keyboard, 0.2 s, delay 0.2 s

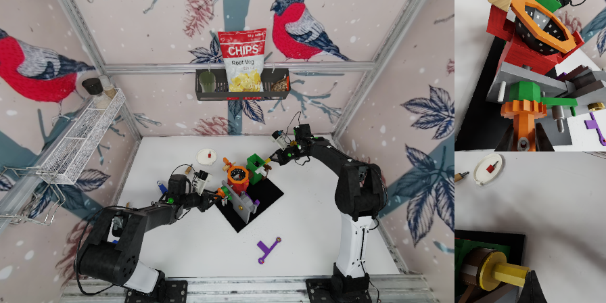R 206 708 560, -64 71 29, 67 32 67, 0. L -51 718 367, 83 43 35, 54 -48 -69, 20. Camera 798, -1 76 65, 100 1 0

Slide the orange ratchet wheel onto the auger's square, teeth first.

L> x20
